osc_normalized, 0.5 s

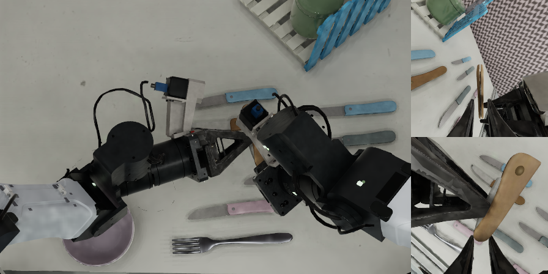R 205 -87 103, 35 31 -89, 66 -75 0, 22. L 243 -46 122, 36 -91 -19, -36 -32 88, 20. Camera -2 -3 853, 32 1 -95, 1 -100 -1

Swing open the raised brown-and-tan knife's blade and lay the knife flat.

[0.002, 0.003, 0.000, 0.007, 0.002, 0.000, 1.00, 0.000, 0.000, 0.000, 0.000, 0.000, 0.000, 1.00]
